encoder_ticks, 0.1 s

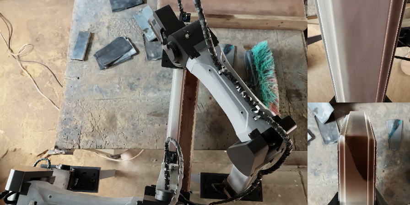R joints 36 112 112 -76 18 37, 371 -81 196, 37 -12 -92, -8 -99 10, 37. L joints -96 100 100 -86 -5 -91, -19 -50 194, 7 -8 -99, -8 -99 8, 37. Camera 52 -12 808, 28 1 -96, 5 -100 0
2453,3320,3323,1178,2254,2468,37,960,3187,3188,1073,1996,1012,37

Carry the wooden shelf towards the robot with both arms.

2452,3316,3255,1283,2211,2467,0,949,3191,3115,1087,1935,1001,0
